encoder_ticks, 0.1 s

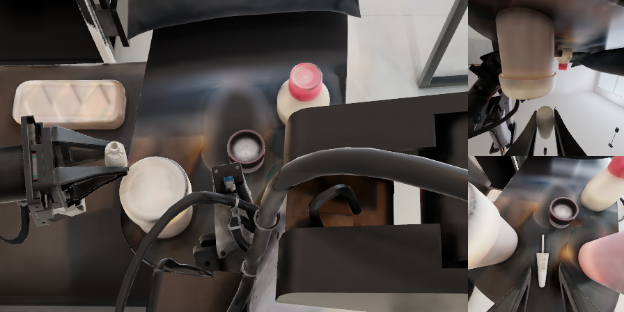R joints 66 112 30 6 43 68, 211 -35 628, 70 -11 -71, -14 -99 3, 39. L joints 1 133 70 -66 78 -52, 299 69 726, -12 -98 -18, 99 -12 -2, 22. Camera -5 9 1328, 40 -9 -91, -32 -95 -5
2803,3328,2392,2116,2543,2822,39,2063,3561,2847,1298,2932,1459,22

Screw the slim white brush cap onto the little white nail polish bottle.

2784,3354,2404,2149,2534,2802,40,2063,3561,2846,1298,2932,1459,0
